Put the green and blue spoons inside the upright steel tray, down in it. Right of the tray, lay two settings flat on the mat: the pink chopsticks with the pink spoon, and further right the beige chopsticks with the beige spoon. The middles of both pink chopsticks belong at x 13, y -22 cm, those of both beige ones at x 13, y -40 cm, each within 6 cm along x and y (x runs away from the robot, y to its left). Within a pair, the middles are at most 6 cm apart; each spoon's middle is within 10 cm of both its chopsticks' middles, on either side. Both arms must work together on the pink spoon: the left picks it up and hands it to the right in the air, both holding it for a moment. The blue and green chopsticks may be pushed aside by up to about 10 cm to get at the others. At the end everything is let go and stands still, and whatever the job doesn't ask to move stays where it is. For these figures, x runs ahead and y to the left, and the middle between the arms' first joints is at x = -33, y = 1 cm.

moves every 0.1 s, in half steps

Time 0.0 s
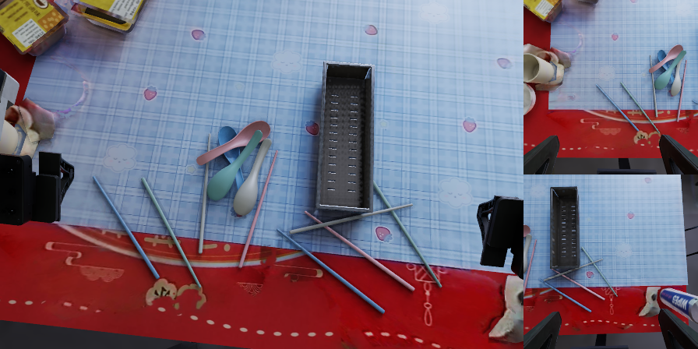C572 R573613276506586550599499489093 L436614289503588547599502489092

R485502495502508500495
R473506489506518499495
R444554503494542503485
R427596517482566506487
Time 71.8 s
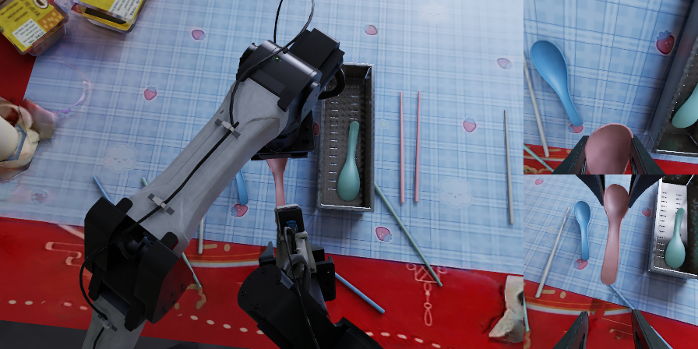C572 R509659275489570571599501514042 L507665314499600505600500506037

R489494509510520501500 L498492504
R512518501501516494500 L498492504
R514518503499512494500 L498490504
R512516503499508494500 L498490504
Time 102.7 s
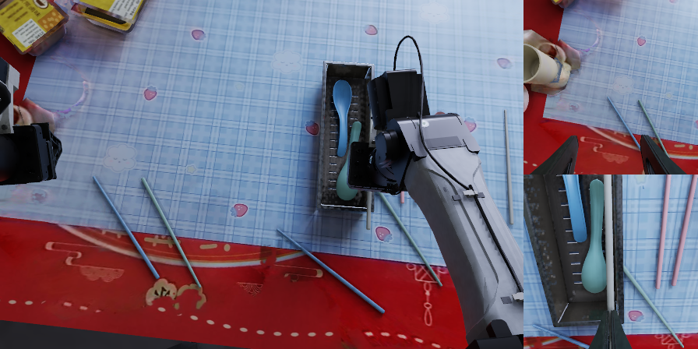C572 R546669304502599515599500489004 L425633303497589546600500507058

R660480535508488503497
R662480537508488503497
R662482537508488503497
R663486527506488503497
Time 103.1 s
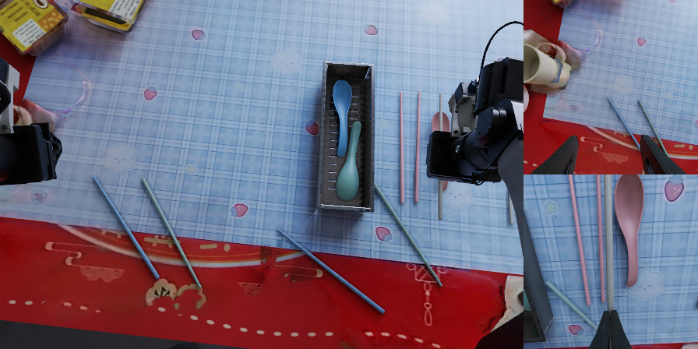C572 R579668308503599516599500486004 L425633303497589546600500507058

R663484525506488503497
R649488524508488501497
R635496523508488501497
R592534513505488506497
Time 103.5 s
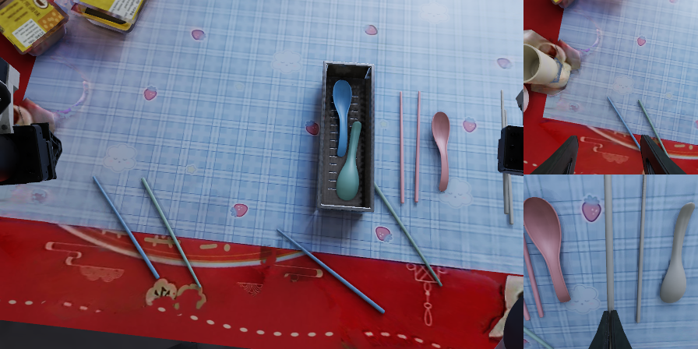C572 R605670310503599516599499486004 L425633303497589546600500507058

R557568503503490508497
R522580504500492504497
R498580502498494502497
R492560501
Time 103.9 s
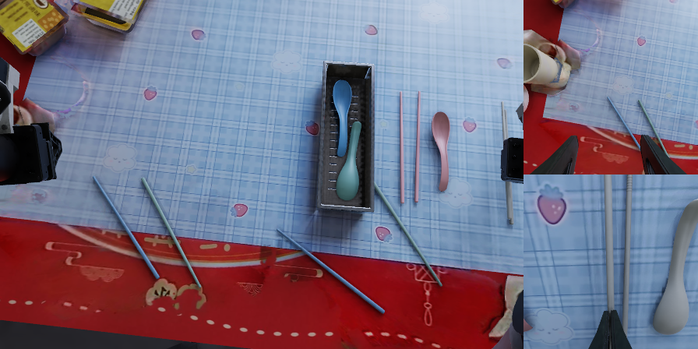C572 R611681311503599516599499488004 L425633303497589546600500507058

R494542499
R494520501500498502514
R496512502500498502513
R496506504502498502509
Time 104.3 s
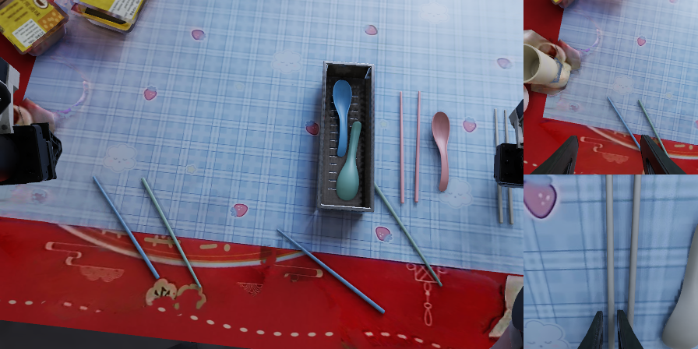C572 R610686310502599515599500488015 L425633303497589546600500507058

R496506504
R496504502
R496502502
R496502502
R496502504
R496500504
R496500504
R496500504
R496500504
R496500504
R496500504
R496500504
R507450511510498497500
R518400518517498492500
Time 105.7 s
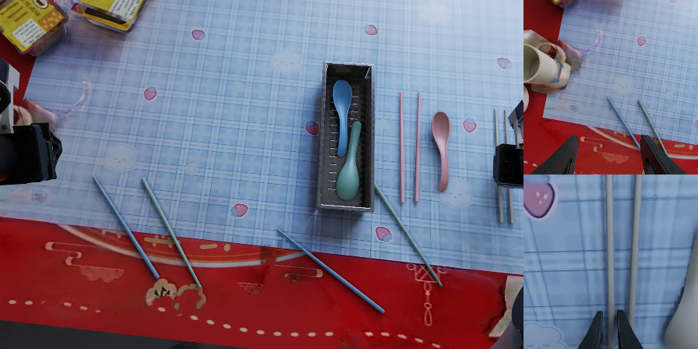C572 R610686310502599514599500488015 L425633303497589546600500507058

R517366510517498492500
R519338506519498492500
R481348494526498496506
R448374481530498501506
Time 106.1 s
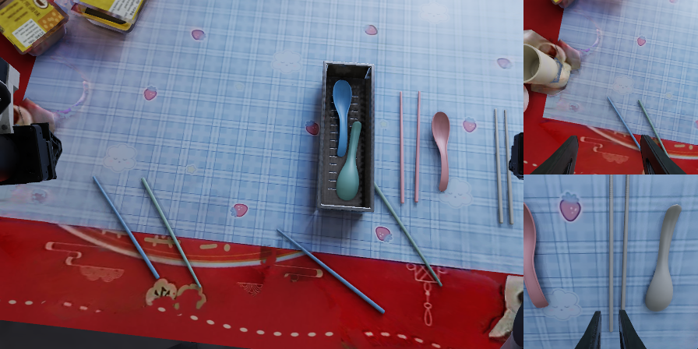C572 R609670309503598519599499490020 L425633303497589546600500507058

R409384450538498502516
R386388439546498502513
R369380428552498501518
R368374426557500503513
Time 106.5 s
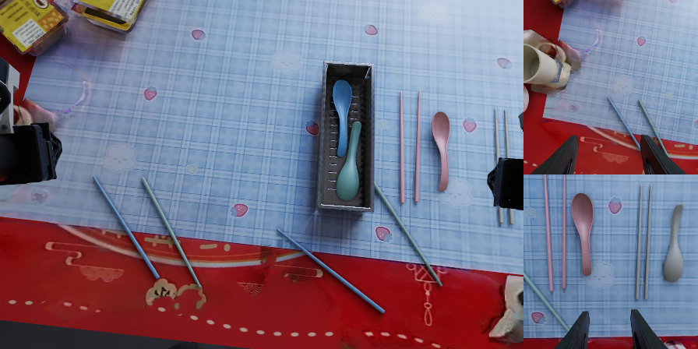C572 R591654297505591541600498492043 L425633303497589546600500507058

R387388428550504501516
R403404433544506500511
R431432452532506501508
R455452466522508502500
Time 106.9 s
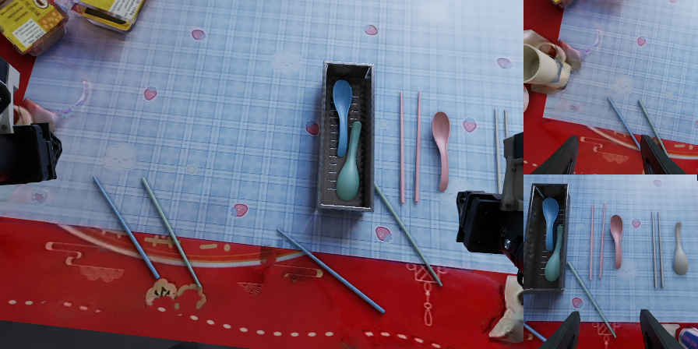C572 R576640287506580560600498493058 L425633303497589546600500507058

R481488488508508503500
R496514498498506504500
R502514500496506504500
R502506500
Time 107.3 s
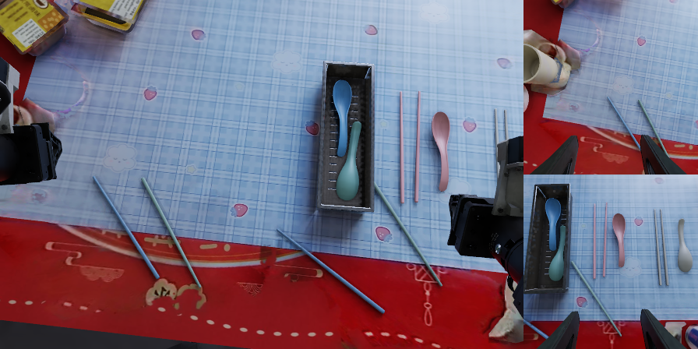C572 R574642287506580559600499491059 L425633303497589546600500507058

hold
R500494500
R500494498
R500494498
R500494498
R500494500
R500494500
R500494498
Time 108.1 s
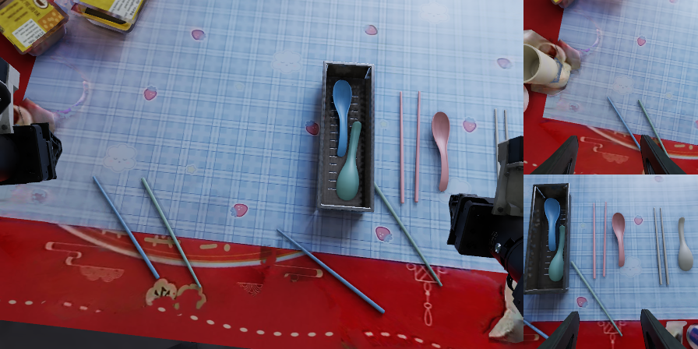C572 R574642287506580559599500490059 L425633303497589546600500507058

R500494498
R500494500
R500494500
R500494498
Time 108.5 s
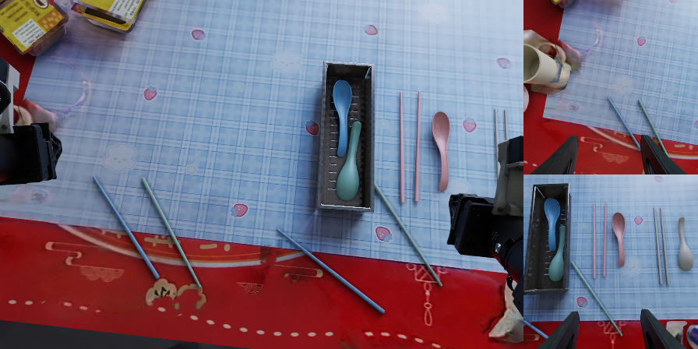C572 R574642287506580559599500490059 L425633303497589546600500507058

R500494498
R500494500
R500494500
R500494498
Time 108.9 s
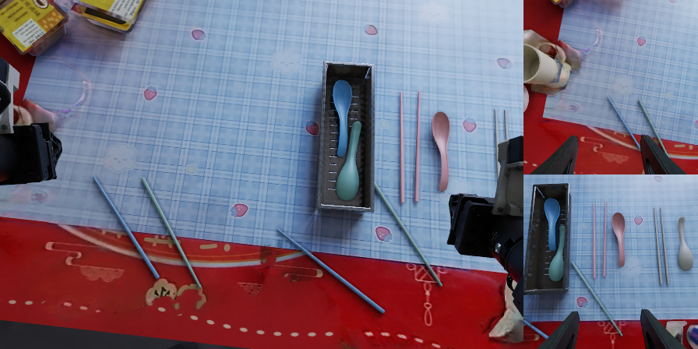C572 R574642287506580559599500490059 L425633303497589546600500507058

R500494498
R500494500
R500494500
R500494498
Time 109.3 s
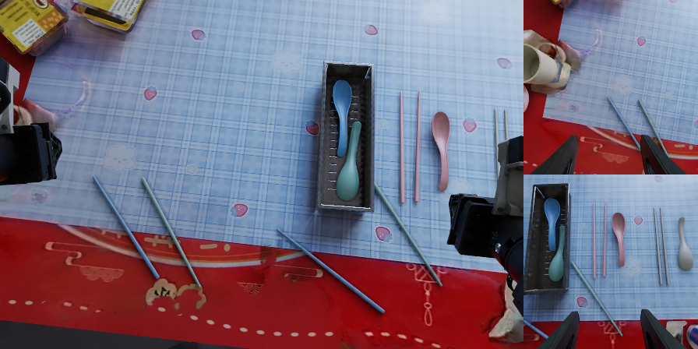C572 R574642287506580559599500490059 L425633303497589546600500507058

R500494498
done
